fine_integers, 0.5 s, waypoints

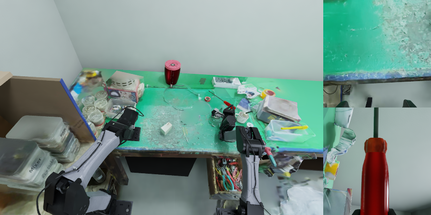R 625 -387 115, 89 -43 15, 3 37 93, 25. L 316 241 183, 50 0 -87, 0 -100 0, 54. Camera -105 77 868, 67 2 -74, 6 -100 3
62523,-38713,11549,10790,9768,6324,2542,31552,24139,18250,30339,-48,8047,5375

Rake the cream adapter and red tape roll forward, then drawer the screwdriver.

61838,-39163,12741,10740,9498,6172,0,31570,24135,18257,30338,-56,8057,5488
